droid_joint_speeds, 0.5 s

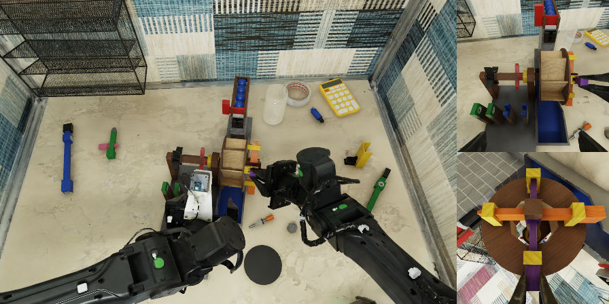R joints 19 72 41 -2 -24 113, 329 -119 164, 58 63 -52, -73 13 -67, 13. L joints -69 88 68 -33 -46 -43, 251 -6 204, 81 -14 -56, -17 -99 0, 94. Camera 19 -46 827, 49 -2 -87, -5 -100 -1

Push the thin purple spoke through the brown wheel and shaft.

[0.03, -0.05, -0.08, 0.08, 0.06, -0.01, 1.00, 0.00, 0.00, 0.00, 0.00, 0.00, 0.00, 0.00]
